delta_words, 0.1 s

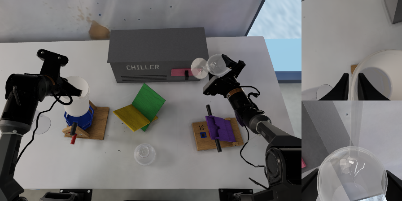R 225 643 458, -24 14 96, 46 -86 24, 74. L -317 570 348, -12 83 54, 93 28 -22, 11. Camera 852, -4 90 44, 100 4 0

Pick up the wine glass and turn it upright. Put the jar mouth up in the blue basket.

R left 56 up 13 near 23 tipaway 6 ccw 11 tipright 13 close 11 L right 12 down 26 near 16 tipaway 1 cw 5 tipleft 3 close 11
